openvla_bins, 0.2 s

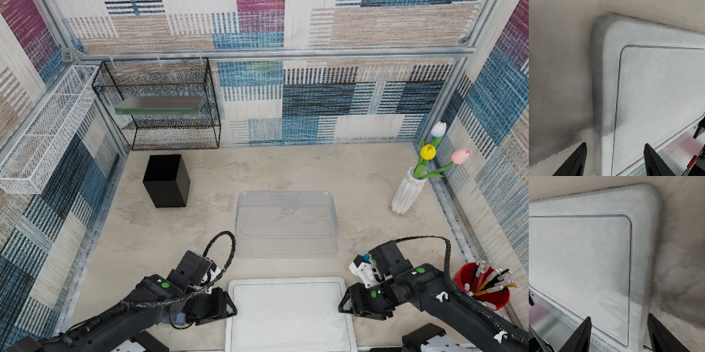R 215 339 790, -51 56 66, 86 33 39, 50. L -98 352 797, 55 51 66, 83 -39 -39, 50. Camera 872, -2 -63 -77

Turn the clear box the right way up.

133 113 109 127 129 128 139 121 114 109 127 128 128 139
